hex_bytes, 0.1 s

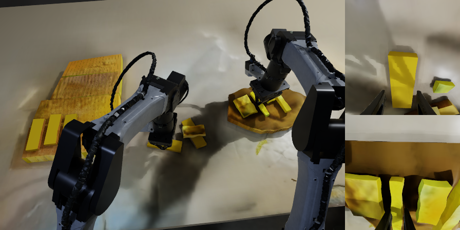R 289 647 463, 0 100 1, 93 0 38, 19. L -25 674 334, 1 100 -1, 18 1 98, 45. Camera 707, 0 84 54, 100 0 0

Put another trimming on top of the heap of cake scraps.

800800800800800800AC47FE80380F800800800856
